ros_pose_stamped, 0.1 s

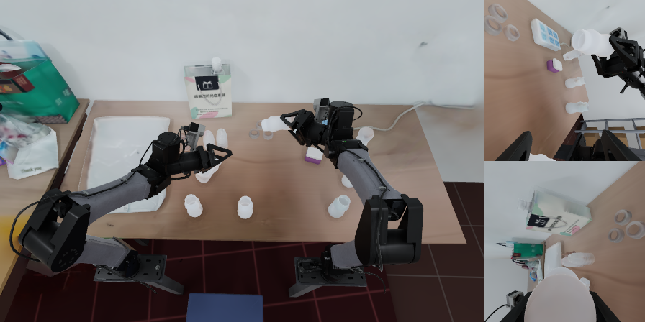R 406 -176 237, 63 67 -38, -5 -45 -89, 53. L 301 24 200, 38 -87 -30, -26 -41 87, 70. Camera -134 -46 914, 51 1 -86, 2 -100 -1
right_pose: {position: {x: 0.4057, y: -0.1760, z: 0.2367}, orientation: {x: -0.806, y: 0.199, z: -0.274, w: 0.485}}
right_gripper: {position: 0.0525}
left_pose: {position: {x: 0.3011, y: 0.0238, z: 0.2000}, orientation: {x: 0.807, y: -0.001, z: 0.236, w: 0.542}}
left_gripper: {position: 0.0698}

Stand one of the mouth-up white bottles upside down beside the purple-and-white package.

right_pose: {position: {x: 0.4007, y: -0.2275, z: 0.2030}, orientation: {x: -0.876, y: 0.176, z: -0.234, w: 0.383}}
right_gripper: {position: 0.0477}
left_pose: {position: {x: 0.2732, y: 0.0110, z: 0.1876}, orientation: {x: 0.842, y: -0.123, z: 0.240, w: 0.468}}
left_gripper: {position: 0.0690}
